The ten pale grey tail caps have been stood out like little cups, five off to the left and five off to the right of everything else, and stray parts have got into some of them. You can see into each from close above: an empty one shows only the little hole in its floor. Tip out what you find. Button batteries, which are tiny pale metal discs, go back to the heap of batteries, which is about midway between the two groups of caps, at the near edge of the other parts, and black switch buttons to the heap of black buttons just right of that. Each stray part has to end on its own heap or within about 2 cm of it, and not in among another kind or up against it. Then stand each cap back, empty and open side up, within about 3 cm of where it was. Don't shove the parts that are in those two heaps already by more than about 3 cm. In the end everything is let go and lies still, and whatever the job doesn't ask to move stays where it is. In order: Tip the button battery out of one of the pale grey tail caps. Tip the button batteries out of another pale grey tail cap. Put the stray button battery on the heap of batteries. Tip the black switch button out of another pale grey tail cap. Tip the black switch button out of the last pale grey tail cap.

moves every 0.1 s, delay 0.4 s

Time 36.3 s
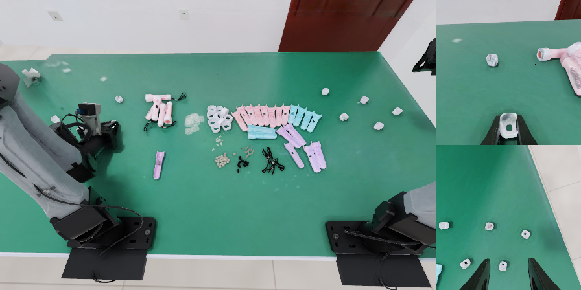C559 R638593364514587546595501469043 L410632353514533594599500486019

R496504502503502499500 L498499501500500500524
R493509503506505497500 L498499501500500500524
R485518502508510496500 L498488502503500500514
R478519501511513495500 L497476504506500500500
R475516502512514495500 L496462504509500500500
R478516499511516495500 L496452503511500499500
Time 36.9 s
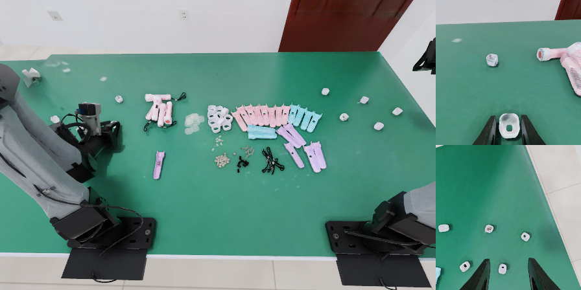C559 R640595365516585549594501467043 L410632353514533593599499486041

R484514497509515496500 L497456501510500499500
R485515497509515495500 L501458494503500499500
R486515499510515494500 L502461487497499499500
R487513498509514494500 L500454487499499503500
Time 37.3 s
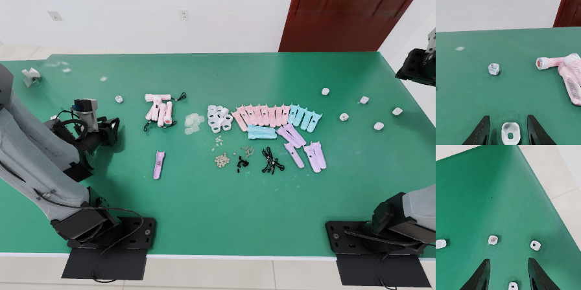C559 R633602368527577558590500457043 L410623355514527595599501485042

R488519499509515493500 L499454485497500507500
R491522500510516492500 L498460485493500508500
R492526497506514493500 L494457492498501512500
R498531494502511495500 L490462498502500513500
